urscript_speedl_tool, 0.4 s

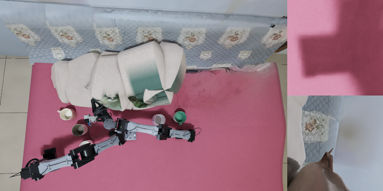R -217 956 111, -60 -4 80, -15 -97 -16, 19. L -485 1134 -243, -8 99 8, -22 -10 97, 92. Camera 1220, 9 98 15, 100 -9 0

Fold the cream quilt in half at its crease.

speedl(in_tool([0.031, -0.073, 0.016, 0.02, 0.06, 0.03]), a=5) # right
rq_move(255) # right
speedl(in_tool([0.000, 0.000, 0.000, 0.00, 0.00, 0.00]), a=5) # left
rq_move(0) # left
